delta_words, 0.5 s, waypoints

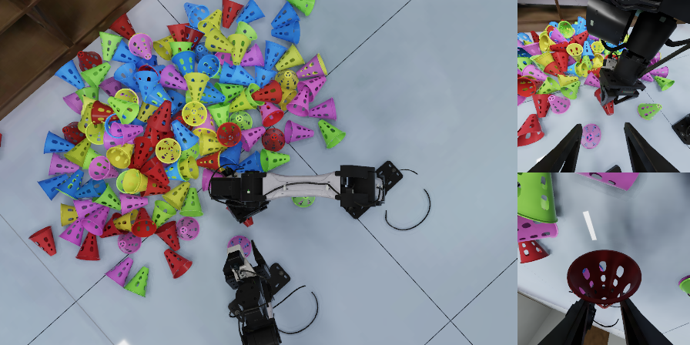R -42 1393 -42, -10 92 -39, 83 29 47, 43. L -47 1283 -129, -20 55 81, 94 -13 32, 58. Camera 1499, 0 100 5, 100 0 0

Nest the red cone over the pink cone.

R left 19 up 71 near 25 tipnear 40 cw 22 tipright 14 close 10 L left 3 down 4 away 2 tipleft 1 open 1
